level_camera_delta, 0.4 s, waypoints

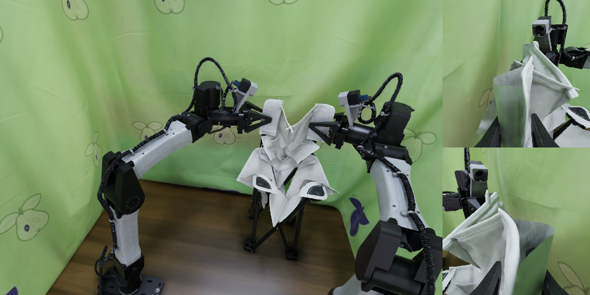R 275 344 583, -82 1 57, 57 0 82, 37. L 137 341 612, 100 1 -2, -2 -2 -100, 30. Camera 799, 0 60 80, 100 0 0

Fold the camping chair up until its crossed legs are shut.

R420499496499476501494 L507502477501508499493
